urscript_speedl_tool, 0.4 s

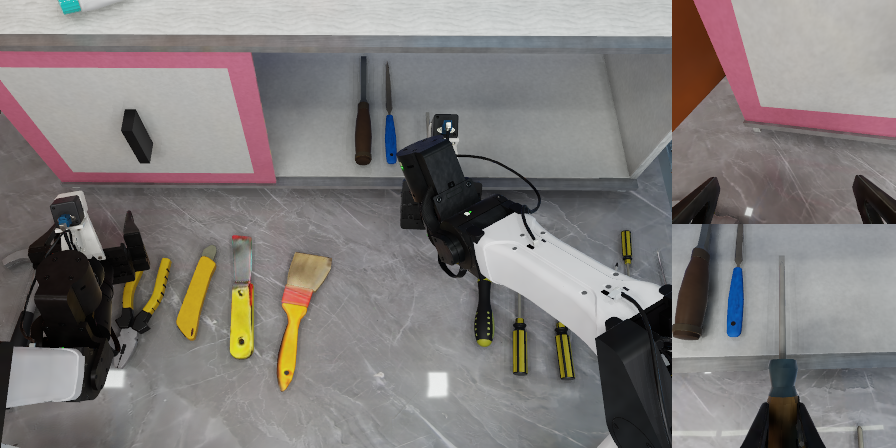R 132 785 412, 3 76 65, 100 -1 -4, 20. L -347 795 364, -21 34 92, 98 8 20, 96. Camera 879, -1 91 42, 100 1 0

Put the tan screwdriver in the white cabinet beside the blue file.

speedl(in_tool([0.089, -0.014, 0.082, 0.00, 0.01, 0.01]), a=5) # right
rq_move(249) # right
speedl(in_tool([0.000, 0.000, 0.000, 0.00, 0.00, 0.00]), a=5) # left
rq_move(0) # left
